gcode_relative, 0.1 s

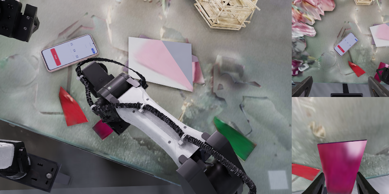R 196 78 58, 1 6 -100, -41 -91 -6, 50. L 275 321 314, 47 -1 -89, -1 -100 1, 94. Camera 9 5 862, 33 1 -94, 30 -95 10

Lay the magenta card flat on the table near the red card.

T1 G91 G1 X-0.1 Y2.0 Z-8.4 A0.0 B0.0 C0.5 S39.2
